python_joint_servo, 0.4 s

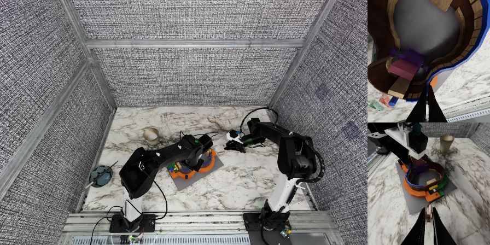R joints 0 111 74 -55 -58 -93, 340 -163 105, -1 85 -53, 100 2 1, 12. L joints -50 108 82 -60 -3 -17, 239 32 76, 7 -1 -100, -54 -84 -3, 2. Camera -127 75 880, 64 -1 -77, -1 -100 0
right.servo_j([-0.008, 1.940, 1.289, -0.964, -1.008, -1.623])
right.gripper.move(0.012)
left.servo_j([-0.872, 1.890, 1.426, -1.047, -0.050, -0.301])
left.gripper.move(0.002)

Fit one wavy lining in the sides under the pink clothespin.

right.gripper.move(0.000)
left.servo_j([-0.871, 1.886, 1.434, -1.052, -0.050, -0.292])
left.gripper.move(0.000)
